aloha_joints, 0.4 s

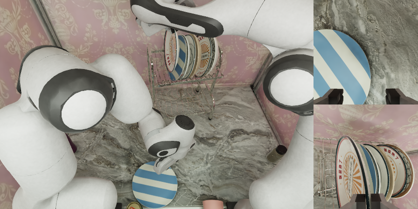R joints 3 26 50 -69 -47 75 82, 557 0 510, 20 -45 -87, 8 -88 47, 6. L joints -2 13 -49 -156 23 155 -66, 204 6 77, -10 11 -99, 64 -76 -15, 50. Camera -122 68 871, 64 0 -77, 0 -100 -1
[-0.026, 0.225, -0.848, -2.724, 0.393, 2.697, -1.155, 0.65, 0.057, 0.450, 0.867, -1.205, -0.814, 1.308, 1.431, 0.08]

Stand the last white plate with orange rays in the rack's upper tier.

[-0.069, 0.276, -0.782, -2.711, 0.485, 2.717, -1.218, 0.66, 0.038, 0.443, 0.872, -1.236, -0.805, 1.333, 1.439, 0.00]
